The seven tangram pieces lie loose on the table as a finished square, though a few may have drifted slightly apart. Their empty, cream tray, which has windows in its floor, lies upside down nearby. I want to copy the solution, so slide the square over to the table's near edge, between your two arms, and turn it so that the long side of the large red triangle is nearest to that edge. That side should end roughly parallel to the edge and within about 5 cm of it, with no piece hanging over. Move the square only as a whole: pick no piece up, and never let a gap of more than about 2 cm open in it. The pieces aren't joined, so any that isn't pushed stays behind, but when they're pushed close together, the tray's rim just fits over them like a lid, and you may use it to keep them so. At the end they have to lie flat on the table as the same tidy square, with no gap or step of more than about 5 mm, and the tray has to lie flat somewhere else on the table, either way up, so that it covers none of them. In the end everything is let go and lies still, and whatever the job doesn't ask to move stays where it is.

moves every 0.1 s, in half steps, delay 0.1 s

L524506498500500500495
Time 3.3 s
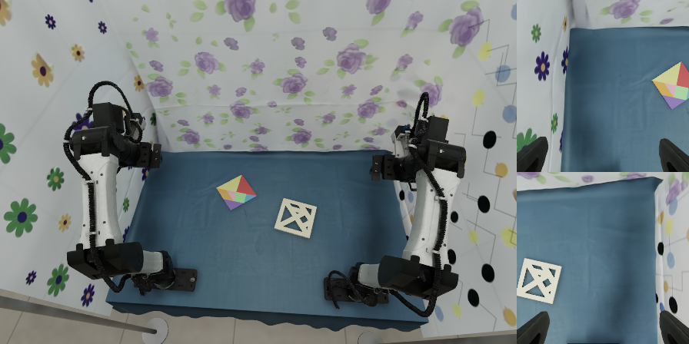C556 R593666360503589545600501492094 L414665371500588548600501498094

L550512493500502500495
L573518489498506500491
L575514487502504502493
L571508489504502502500
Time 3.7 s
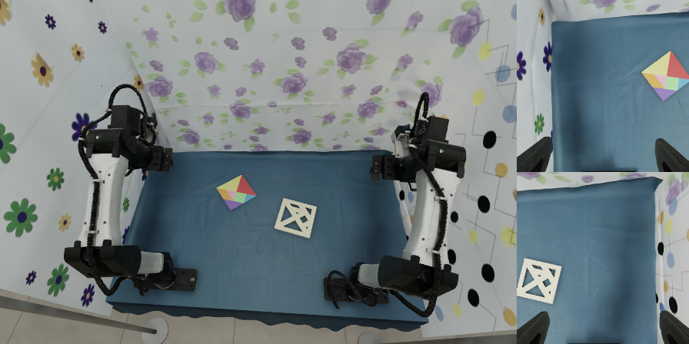C556 R593666360503589545600501492094 L424669370505590543599499490086

L544500494506496501500
L542502496506496501494
L550508495506498501494
L566516494504504502500
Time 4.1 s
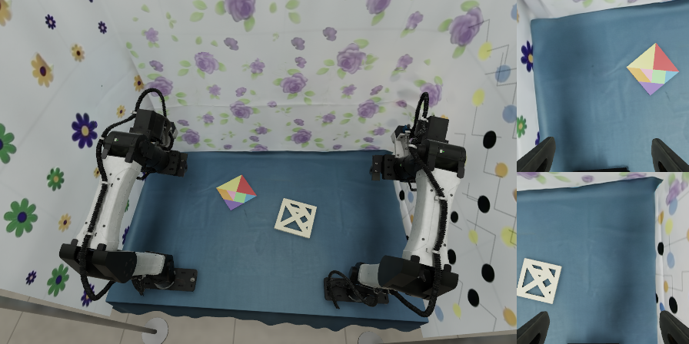C556 R593666360503589545600501492094 L435672368507591540599499485080

L548508496
L544508500506500501494
L552512501504502502494
L568520500500508502500
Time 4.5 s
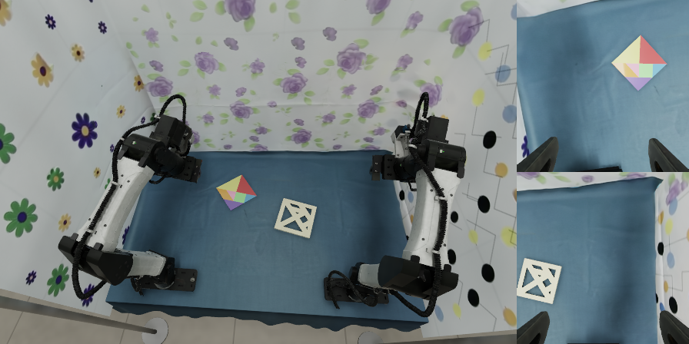C556 R593666360503589545600501492094 L445675366509592539598499478075

L551518503
L549526508498502502494
L555530505498506504494
L570534501498510504500
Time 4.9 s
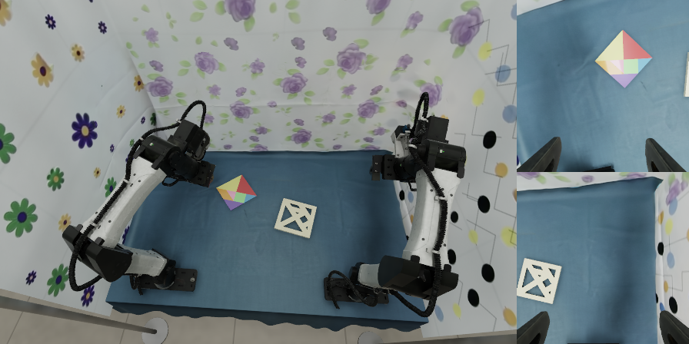C556 R593666360503589545600501492094 L455678364512593535596499471070

L555526505500508502500
L553528507500506502493
L557528507500508502493
L573538503496514504500
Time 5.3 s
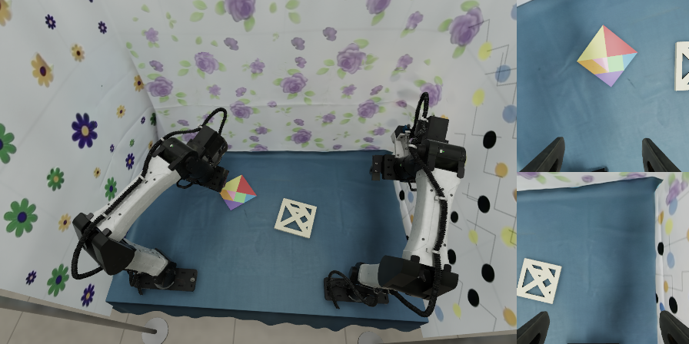C556 R593666360503589545600501492094 L466683363514594532593499463064

L557532503498510504500
L557530505498510502494
L560528502498512502494
L576536499496516502500
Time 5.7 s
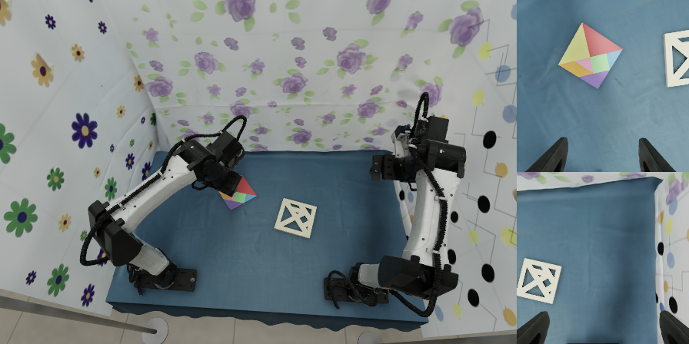C556 R593666360503589545600501492094 L475688361514595527589500454058

L562528502498512500500
L565522504500512498494
L571518503500516496494
L586528500496522498500
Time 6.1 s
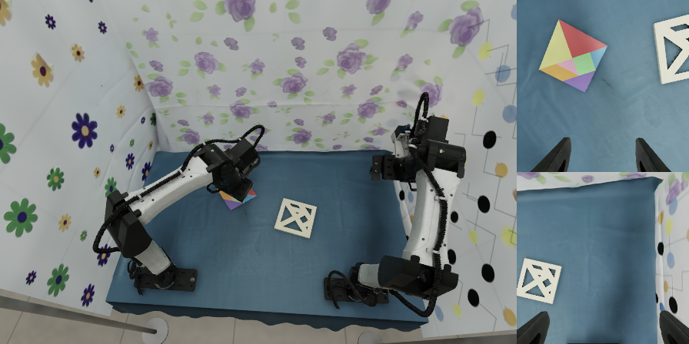C556 R593666360503589545600501492094 L484695360513597523585501447053

L570522501496518498500
L570522499496518498494
L572524497496522496494
L588532494496526498500
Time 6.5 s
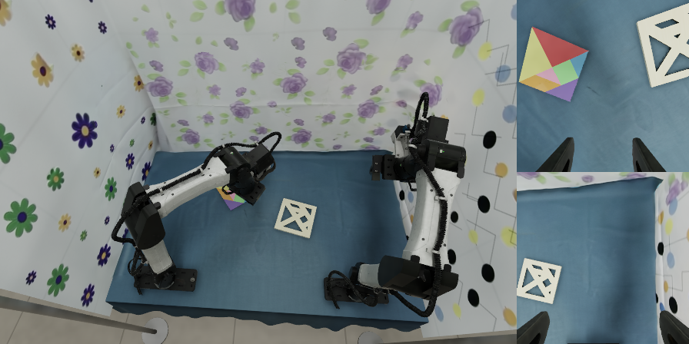C556 R593666360503589545600501492094 L493701360512598519580501440048

L570528494496522498500
L568530496494522499493
L570530496494524499493
L582538496494528501500
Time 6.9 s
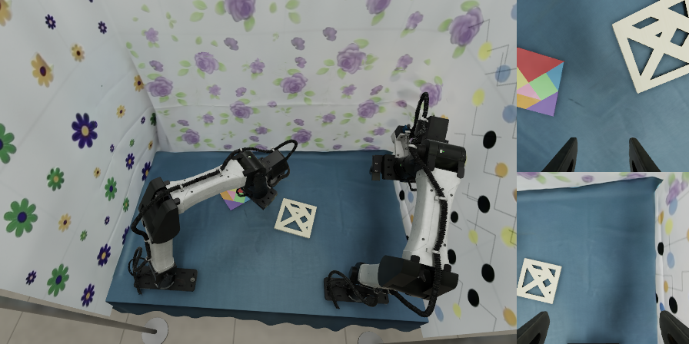C556 R593666360503589545600501492094 L503707358512598514574501432042

L565534490494524501500
L561540488492526503494
L561542490492526501494
L573550491492530503500
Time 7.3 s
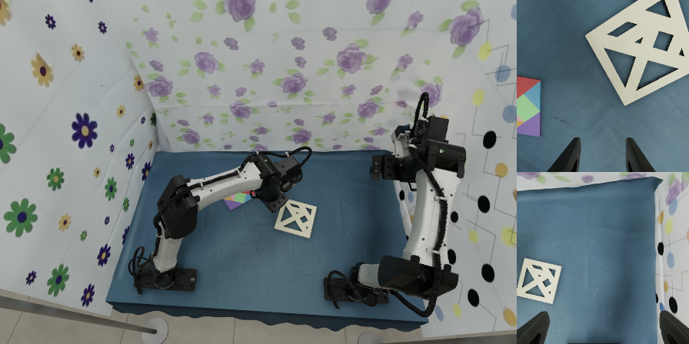C556 R593666360503589545600501492094 L512714358511599510566500425037

L555544487492524503500
L551548485492524505500
L545546488492522503500
L547548492494522503500
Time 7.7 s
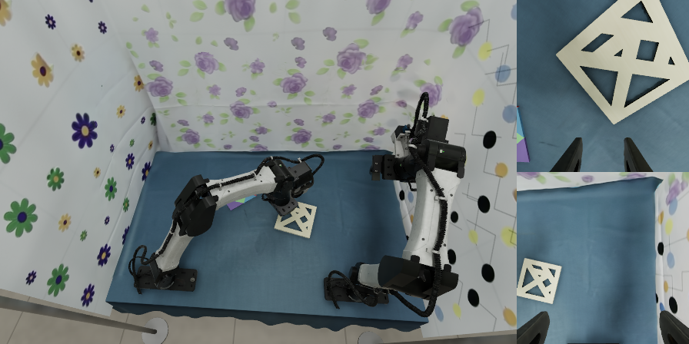C556 R593666360503589545600501492094 L520721357510599506557500418035

L539550488492522505500
L533540489492518503500
L525532492494514501500
L519526492496510500500
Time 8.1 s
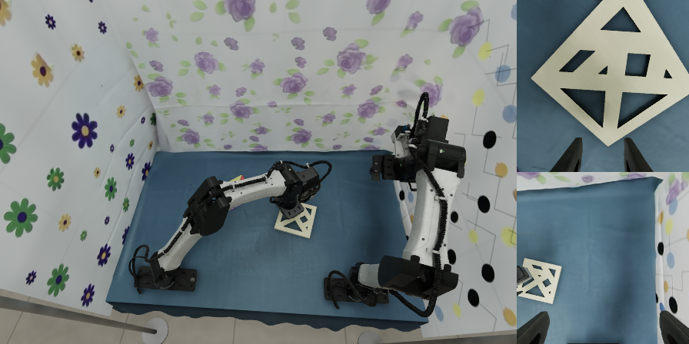C556 R593666360503589545600501492094 L525728356508600504550499414035

L515526493496508500500
L515528493496506500500
L515528493496506500500
L515528493496506498500
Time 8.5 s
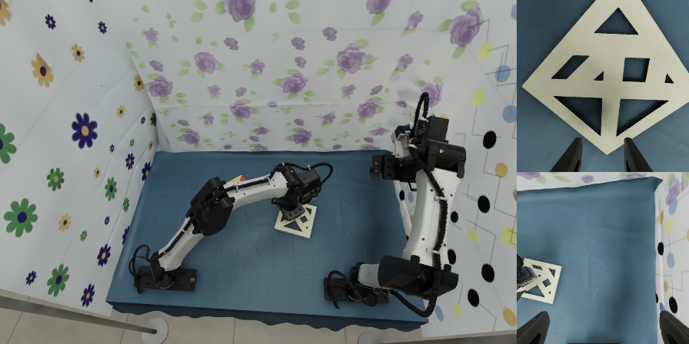C556 R593666360503589545600501492094 L526731356507600503549499413035

L513530493496506500500
L511528491496504500500
L507526489496504502500
L505522489494504503500
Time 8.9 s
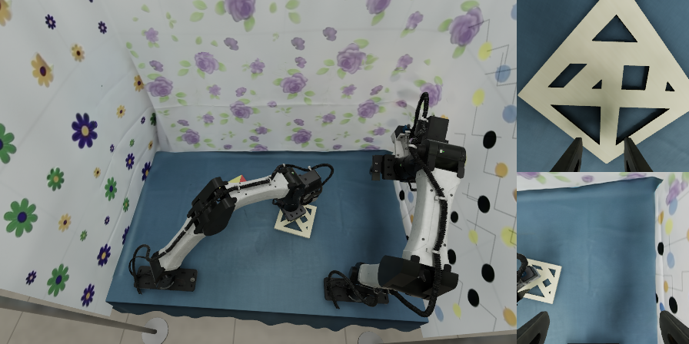C556 R593666360503589545600501492094 L528733357509600504548499412035

L503520490494504503500
L501520490494504503500
L501520490494504503500
L501516492
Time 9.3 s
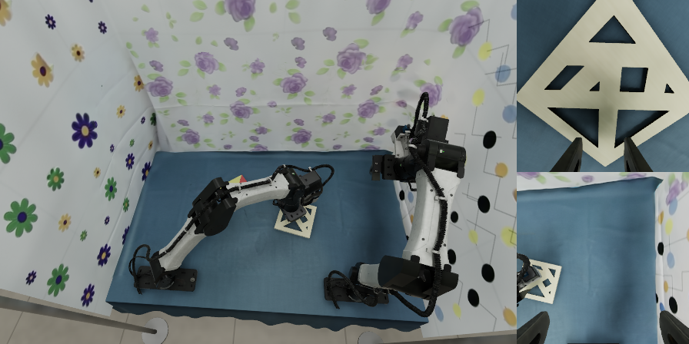C556 R593666360503589545600501492094 L528734356509600503548499412035

L501510494
L502502496
L502498498
L502496500
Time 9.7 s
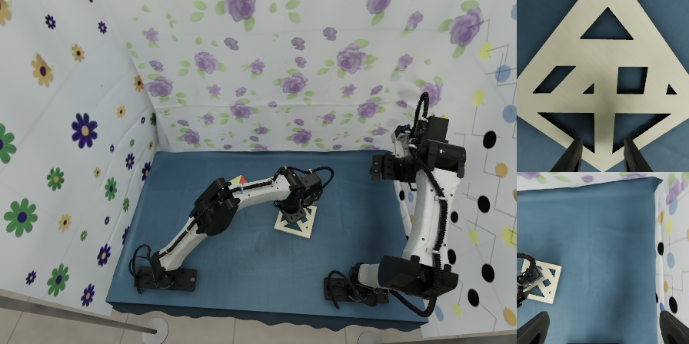C556 R593666360503589545600501492094 L528736355508600501547497412035

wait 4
L500496500
hold
L502504502
L502512502
L504516502
L504522502
L504526502
L502524502
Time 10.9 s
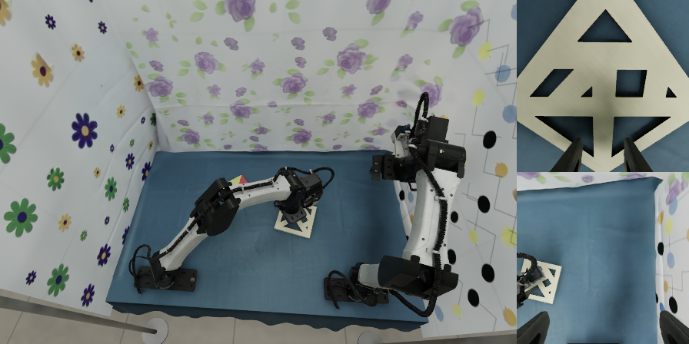C556 R593666360503589545600501492094 L529737355508600501546497411035

L500522500
L498522498
L496520498
L494522497
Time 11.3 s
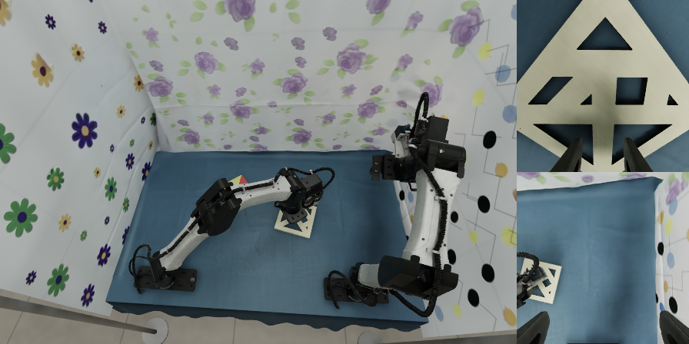C556 R593666360503589545600501492094 L530737356509600502546497411035

L491522495
L491522495
L489522495
L489522495
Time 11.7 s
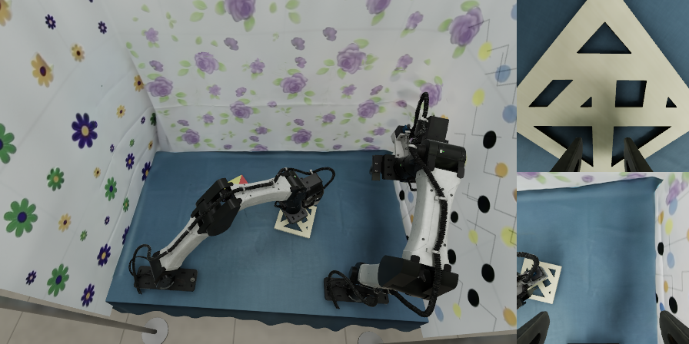C556 R593666360503589545600501492094 L530738356510599502546497411035

L489518495
L494510499
hold
hold
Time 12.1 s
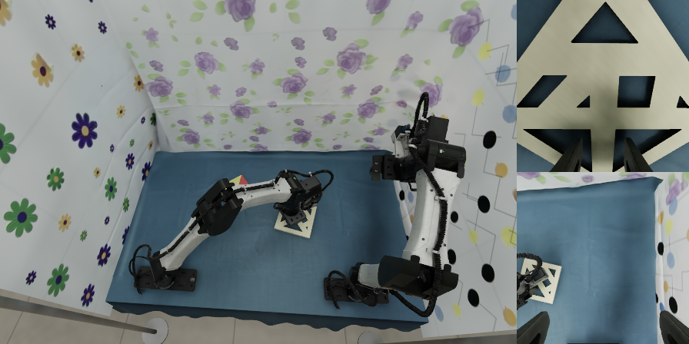C556 R593666360503589545600501492094 L529740355508600501546497411035

hold
hold
hold
L500500500
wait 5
L500502500500500500495
L500504500500500500495
L500504500500500500492
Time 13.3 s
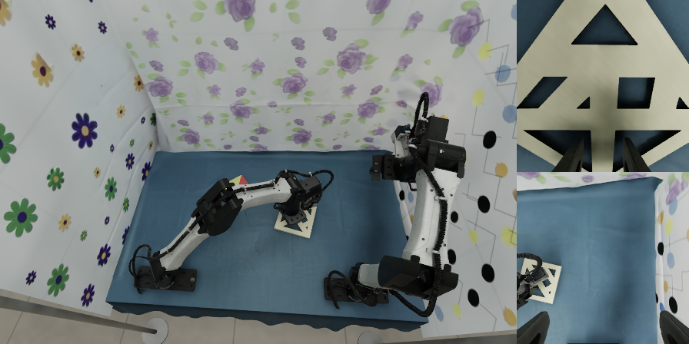C556 R593666360503589545600501492094 L529740355508600501546497411032

L500504500500500500492
L498504500500500500492
L498504500500500500492
L498502500500500500492
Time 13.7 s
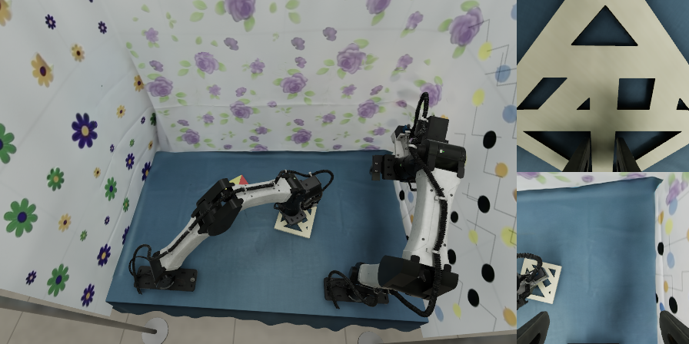C556 R593666360503589545600501492094 L529741355508600501546497411021

L502498502500500500492
L502498502500500500492
L502498502500500500495
L502498502500500500495
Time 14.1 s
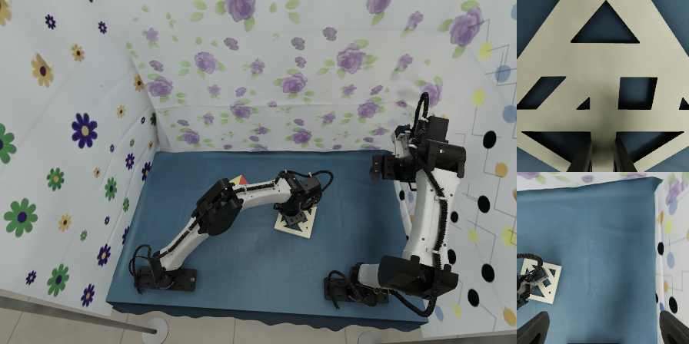C556 R593666360503589545600501492094 L529741355508600501546497411019

L506474503504500496506
L511452507507500489500
L513440507507500487500
L515430509509500485500
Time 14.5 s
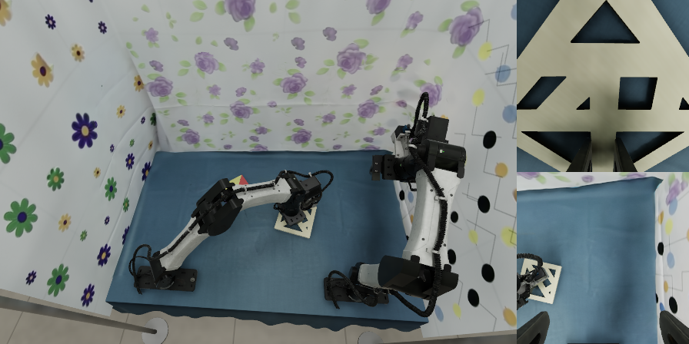C556 R593666360503589545600501492094 L529741355508600501546497411019

L498416522509490485500
L481402536509478485500
L458400548509466487500
L435408558507456491500
L431428555504460496500
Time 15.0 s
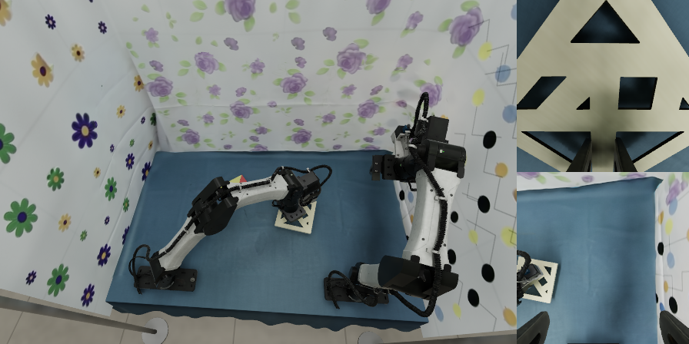C556 R593666360503589545600501492094 L527735358511599503552497415019

L424440549502460498500
L418448542502460500500
L427448531502466500500
L425444539504464500500
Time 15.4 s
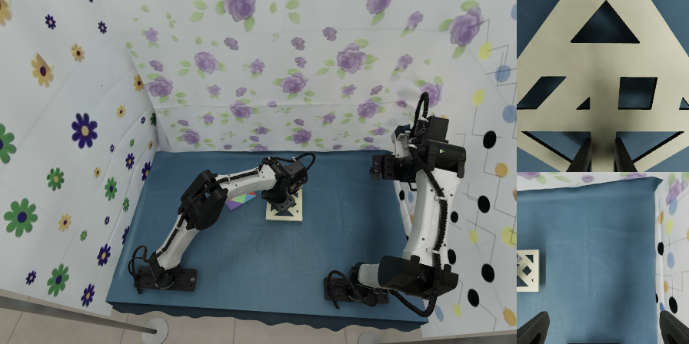C556 R593666360503589545600501492094 L517733365509599503567496426019

L422444543504462500500
L425448537504466500500
L417450540504462500500
L413452540504462502500
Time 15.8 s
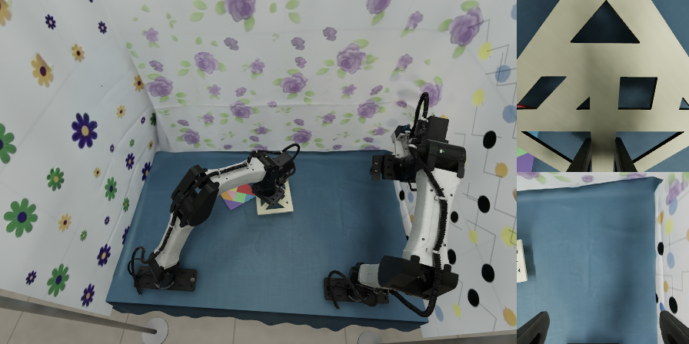C556 R593666360503589545600501492094 L508731371508600503578496438019

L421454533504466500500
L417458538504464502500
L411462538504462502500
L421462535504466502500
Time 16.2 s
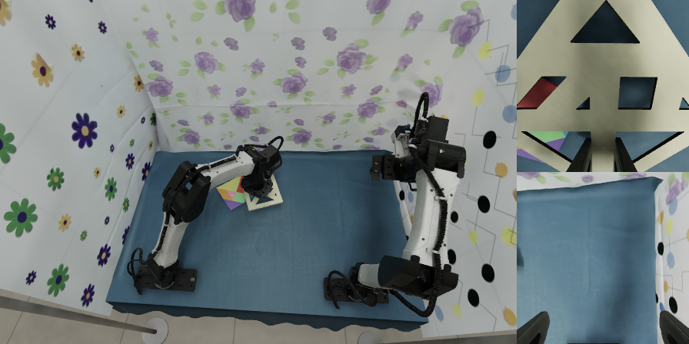C556 R593666360503589545600501492094 L497731376506600502588496452019

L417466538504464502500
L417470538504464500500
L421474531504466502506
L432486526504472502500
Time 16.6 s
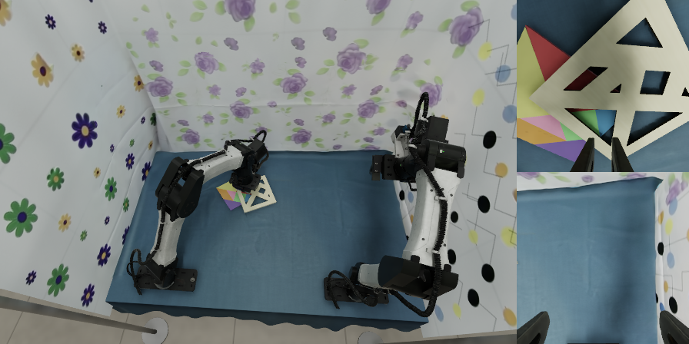C556 R593666360503589545600501492094 L486733382504600501595497467014

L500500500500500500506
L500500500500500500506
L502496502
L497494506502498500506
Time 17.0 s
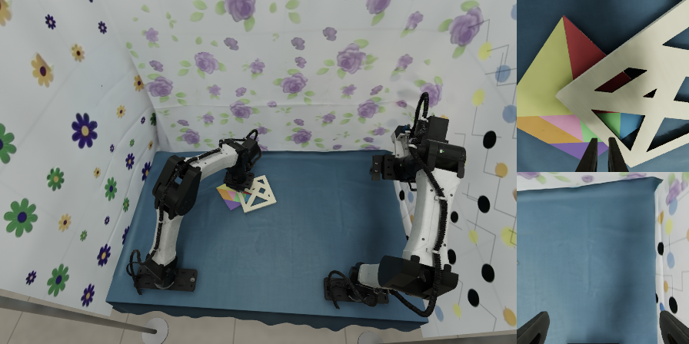C556 R593666360503589545600501492094 L482734383502600499596497473009

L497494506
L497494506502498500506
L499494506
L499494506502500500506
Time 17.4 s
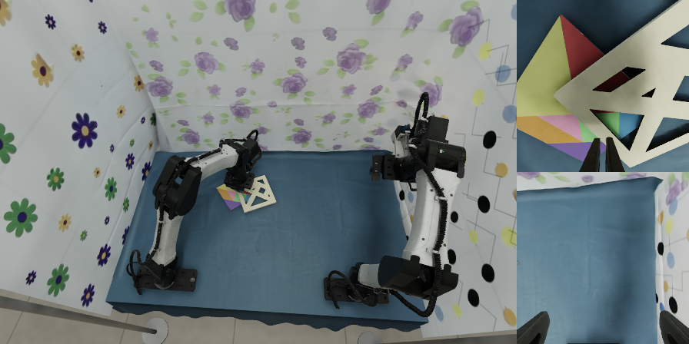C556 R593666360503589545600501492094 L482734383502600499596497473005

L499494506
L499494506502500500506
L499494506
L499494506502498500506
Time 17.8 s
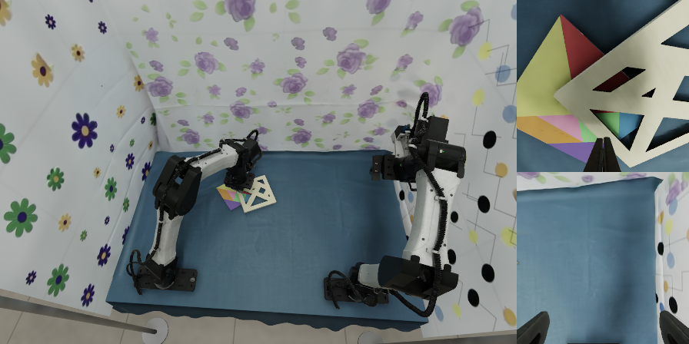C556 R593666360503589545600501492094 L482734383502600499596497473001

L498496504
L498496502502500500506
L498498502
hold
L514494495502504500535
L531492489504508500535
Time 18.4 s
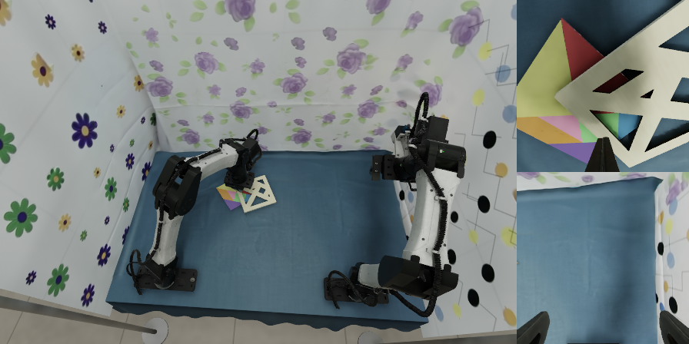C556 R593666360503589545600501492094 L482734383503600499596497473007

L543490484508514501521
L548490481510518501500
L544492480510518503500
L535490487512516503500
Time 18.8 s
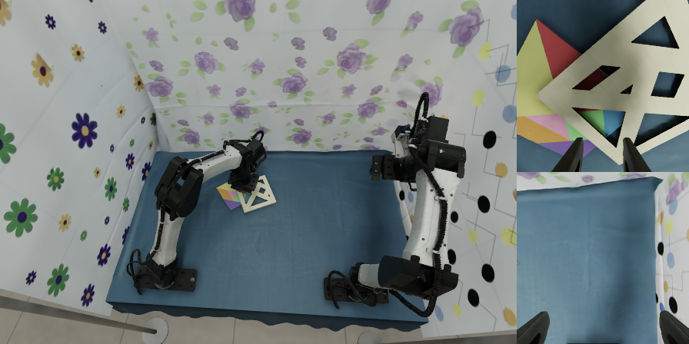C556 R593666360503589545600501492094 L487733381503600501595497468034

L524490494510512503500
L518496498510510503500
L514502499510510501500
L514506499510510501500
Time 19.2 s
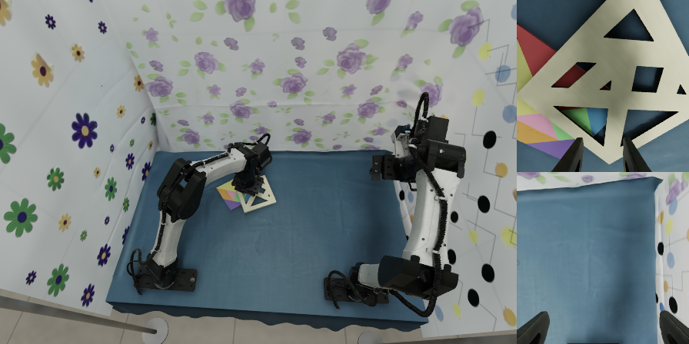C556 R593666360503589545600501492094 L490733379503600503593499464034

L514512495508510501500
L511516491506510503500
L505514487505510506500
L503512488503508506500
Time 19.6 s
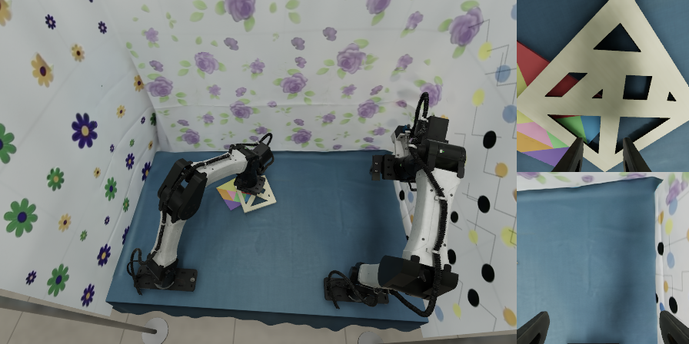C556 R593666360503589545600501492094 L492733381505600506593498462034

L499512488503508506500
L497512488501506506500
L497512486501506506500
L497512486501506506500
L497510488501506506500
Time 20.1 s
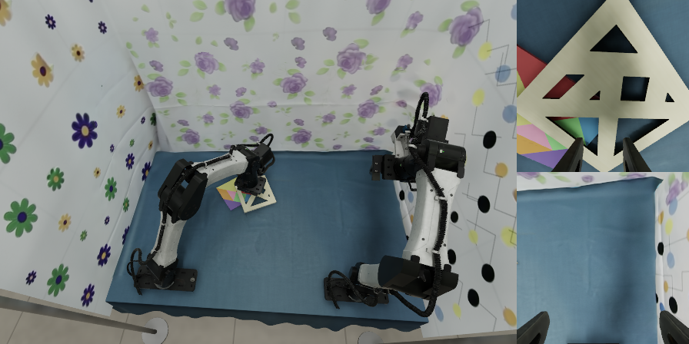C556 R593666360503589545600501492094 L492734380504600507592499461034

L499504494
hold
hold
hold
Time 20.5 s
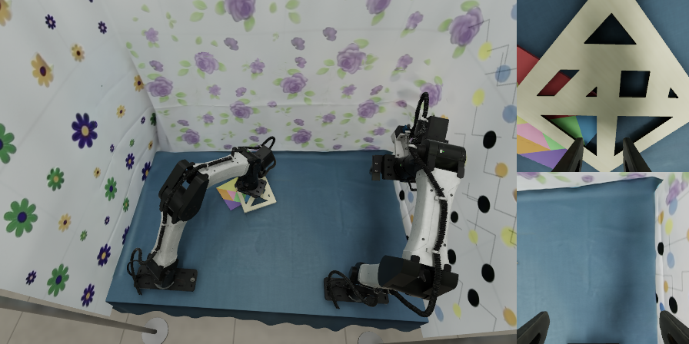C556 R593666360503589545600501492094 L492735379502600507591501459034

L500510498
L502516498
L502520498
L506520499
